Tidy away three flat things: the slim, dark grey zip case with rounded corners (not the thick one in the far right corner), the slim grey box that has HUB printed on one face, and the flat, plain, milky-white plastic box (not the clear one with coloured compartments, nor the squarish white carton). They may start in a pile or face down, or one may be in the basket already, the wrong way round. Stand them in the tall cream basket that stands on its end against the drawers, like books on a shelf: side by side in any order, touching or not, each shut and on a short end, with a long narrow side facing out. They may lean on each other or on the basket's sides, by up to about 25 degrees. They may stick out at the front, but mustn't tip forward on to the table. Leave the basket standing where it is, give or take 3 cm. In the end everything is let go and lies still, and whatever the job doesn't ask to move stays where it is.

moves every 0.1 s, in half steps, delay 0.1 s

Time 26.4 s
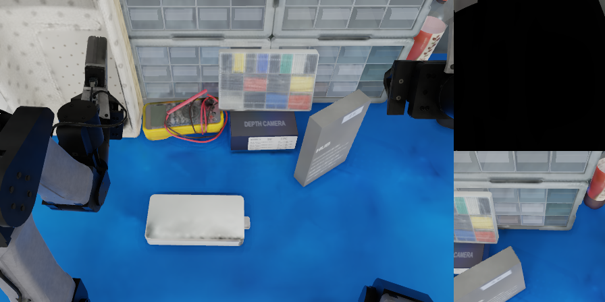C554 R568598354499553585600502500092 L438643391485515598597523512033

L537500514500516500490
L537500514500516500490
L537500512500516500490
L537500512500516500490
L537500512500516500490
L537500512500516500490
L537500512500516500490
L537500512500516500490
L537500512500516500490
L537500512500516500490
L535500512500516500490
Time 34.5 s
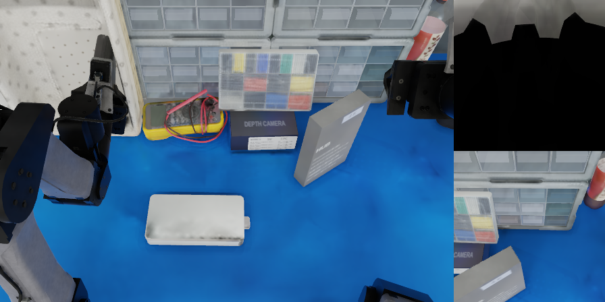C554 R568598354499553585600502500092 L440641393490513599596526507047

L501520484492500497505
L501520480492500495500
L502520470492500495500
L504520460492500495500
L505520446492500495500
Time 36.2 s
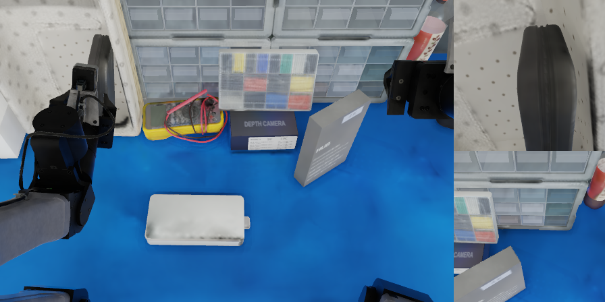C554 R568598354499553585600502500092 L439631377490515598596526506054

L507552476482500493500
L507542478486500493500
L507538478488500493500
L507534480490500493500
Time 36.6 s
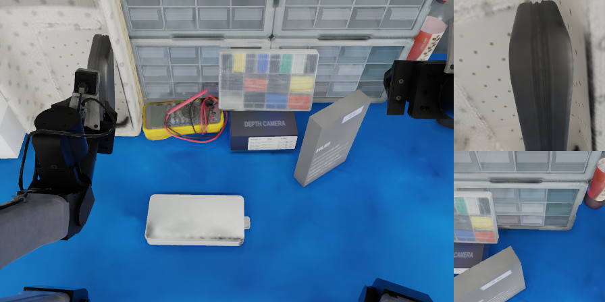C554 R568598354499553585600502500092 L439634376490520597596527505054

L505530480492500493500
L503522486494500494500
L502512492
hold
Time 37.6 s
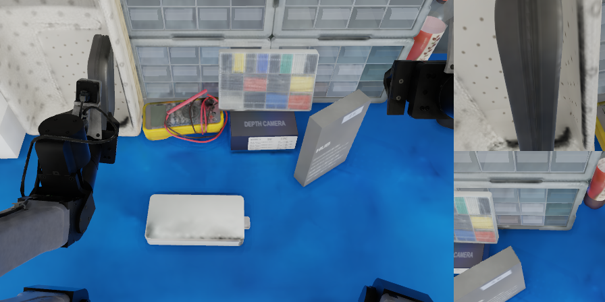C554 R568598354499553585600502500092 L440639373490525596597524504054

L503486486488502501500
L505484482480502501500
L513484481472510506500
L521484483470516508500
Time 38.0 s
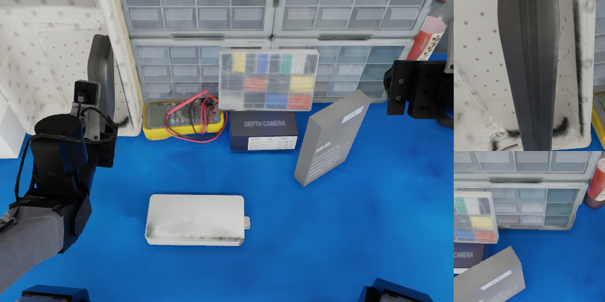C554 R568598354499553585600502500092 L440637370491530595597524502054

L531504480463526514500
L541518477457536519500
L549520475457542521500
L553516475459544521500
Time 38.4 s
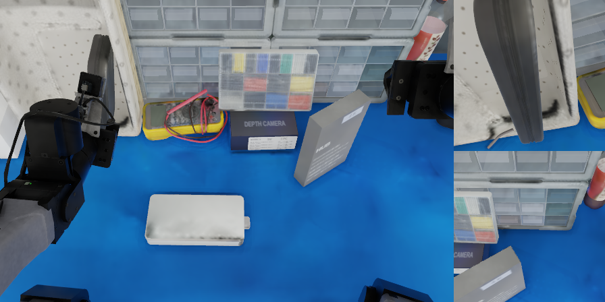C554 R568598354499553585600502500092 L443636367496544590596528490054

L552512473461546520500
L552510473461548518500
L550510473459548519500
L552516471457548519500
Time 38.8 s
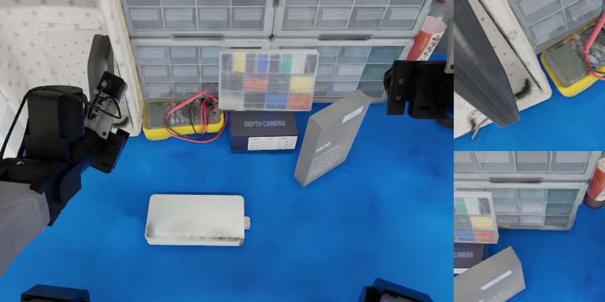C554 R568598354499553585600502500092 L449637363507559581589532468054

L552518467457548519500
L550518465459548519500
L548516465459548519500
L548514463459546517500
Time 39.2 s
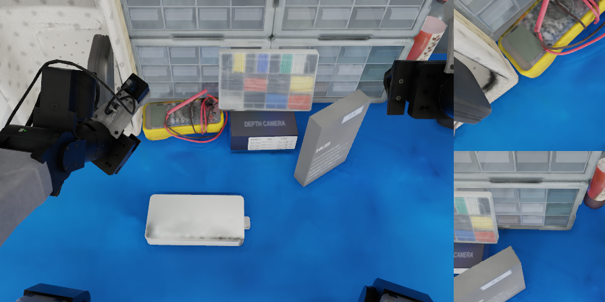C554 R568598354499553585600502500092 L455639360515574566578532446054

L546514463459546517508
L546514461459546517508
L544514461457546517514
L544512459457546517510
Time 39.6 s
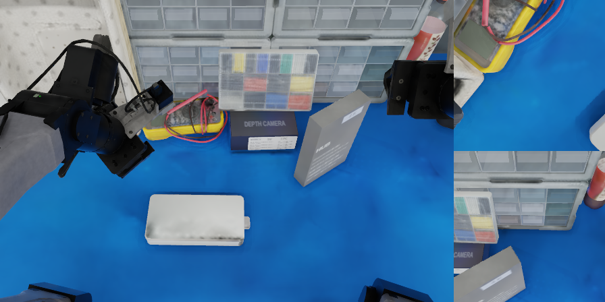C554 R568598354499553585600502500092 L462641356519585548563527427064

L541512457457546515515
L541514453455544515510
L539514451453544515511
L539512451453544515506
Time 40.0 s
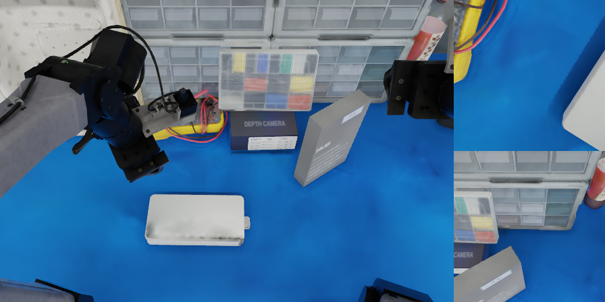C554 R568598354499553585600502500092 L468642353518594529545518413082

L537512450453544515505
L535512448453544515500
L533512446453542515500
L527508448453538515500
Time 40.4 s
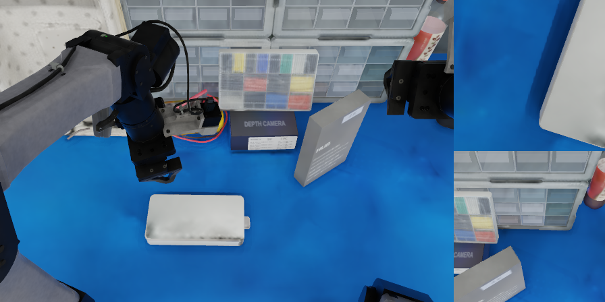C554 R568598354499553585600502500092 L474644350514599511526507404088

L521506453459532513500
L515504455463526510500
L511504455465522510500
L510502459464522508500
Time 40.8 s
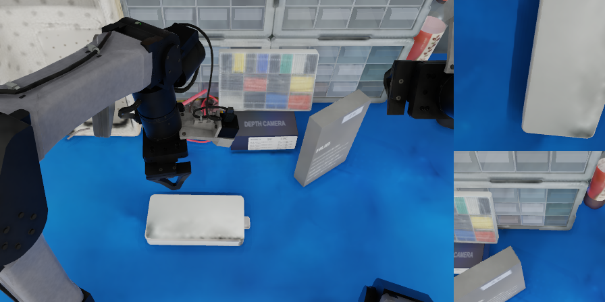C554 R568598354499553585600502500092 L478645347508600497513496401088

L510502461466522508500
L508502461466520508500
L510502459466518508500
L506502464470514506500
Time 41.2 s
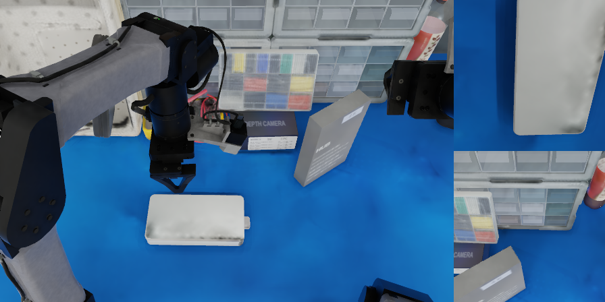C554 R568598354499553585600502500092 L481646346503599489505489401088

L500500468474510506500
L496498470478508503500
L496498472480506503500
L498498472480506501500
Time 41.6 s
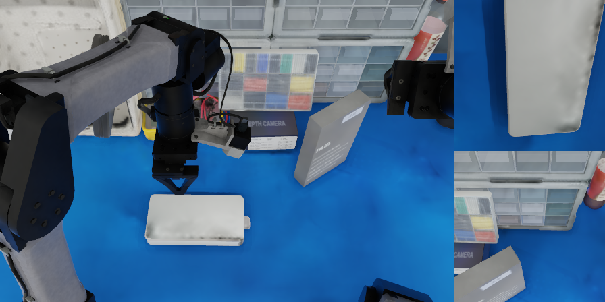C554 R568598354499553585600502500092 L481646345501599486502486401088

L498498474480506501500
L496498474482504501500
L497498478486502503500
L495498482490500503500
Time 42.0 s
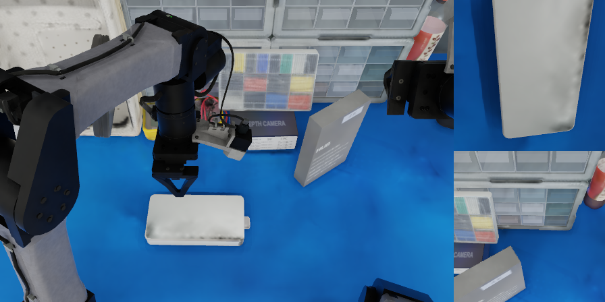C554 R568598354499553585600502500092 L481646343501598481500481402088

L497498488494500500500
L500500494
hold
hold
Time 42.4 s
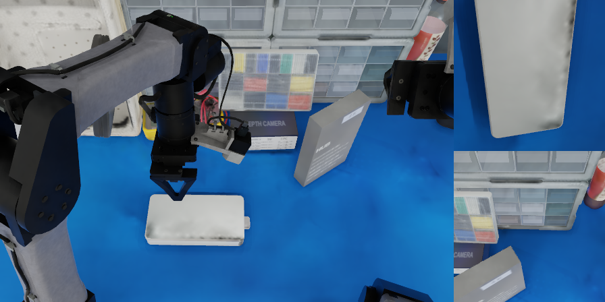C554 R568598354499553585600502500092 L481646341500597478500478403088

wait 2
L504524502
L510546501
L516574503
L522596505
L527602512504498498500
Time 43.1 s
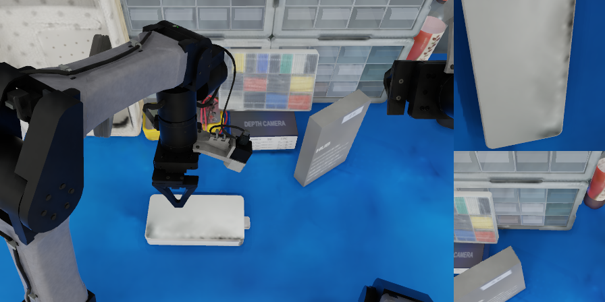C554 R568598354499553585600502500092 L481651339499597475498475403088

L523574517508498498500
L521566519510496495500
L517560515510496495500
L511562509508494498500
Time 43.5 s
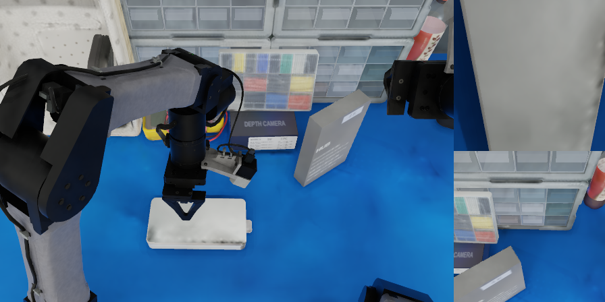C554 R568598354499553585600502500092 L484662340498597475497475403088

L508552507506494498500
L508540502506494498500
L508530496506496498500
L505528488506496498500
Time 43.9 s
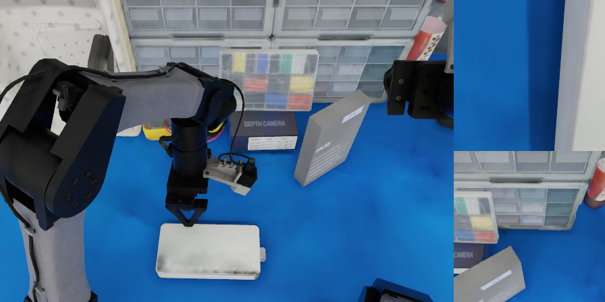C554 R568598354499553585600502500092 L484667339498597475497475403088

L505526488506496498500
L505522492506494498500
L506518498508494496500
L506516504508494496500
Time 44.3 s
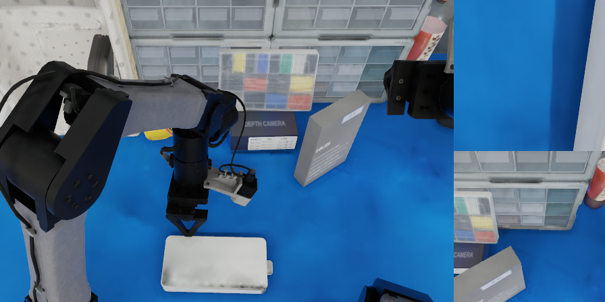C554 R568598354499553585600502500092 L484671336497597474497474403088

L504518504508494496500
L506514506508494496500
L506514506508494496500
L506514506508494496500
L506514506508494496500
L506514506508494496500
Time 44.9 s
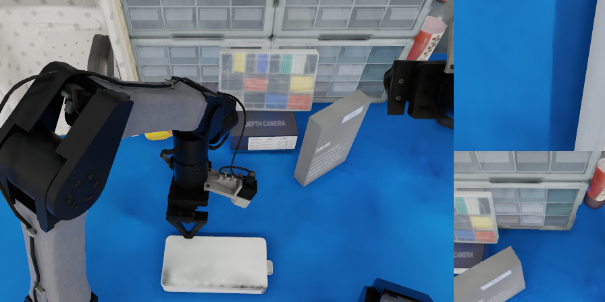C554 R568598354499553585600502500092 L484671336497597474497474403088

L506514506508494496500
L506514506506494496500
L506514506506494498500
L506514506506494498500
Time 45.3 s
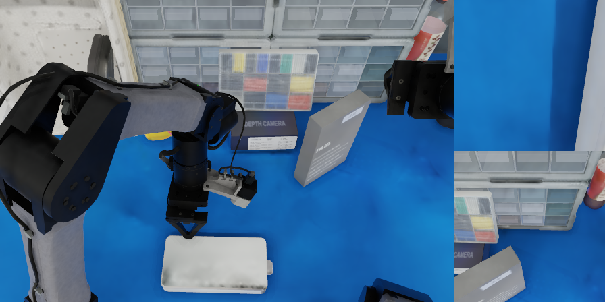C554 R568598354499553585600502500092 L484671336498597475497475403088

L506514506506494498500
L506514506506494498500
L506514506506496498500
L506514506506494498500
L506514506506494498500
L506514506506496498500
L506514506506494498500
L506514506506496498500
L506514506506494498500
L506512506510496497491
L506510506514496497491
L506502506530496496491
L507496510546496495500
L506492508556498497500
